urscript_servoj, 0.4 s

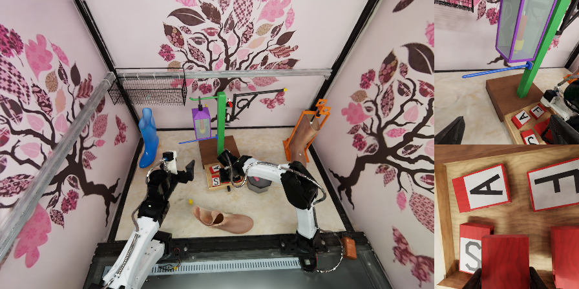R joints 45 116 83 -36 2 39, 325 20 61, 27 23 -93, 14 -97 -20, 41. L joints -13 41 29 2 7 -10, 297 213 273, 93 -33 -17, -30 -93 19, 89. Camera -137 84 911, 64 -3 -77, -4 -100 0
servoj([0.7936, 2.0197, 1.4415, -0.6199, 0.0320, 0.6822]) # right
rq_move(139) # right
servoj([-0.2292, 0.7165, 0.5087, 0.0385, 0.1196, -0.1735]) # left
rq_move(3) # left

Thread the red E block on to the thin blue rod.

servoj([0.6707, 1.9051, 1.3618, -0.4858, -0.5096, 1.0323]) # right
rq_move(255) # right
servoj([-0.2559, 0.8871, 0.3574, 0.3715, 0.5864, -0.6037]) # left
rq_move(1) # left
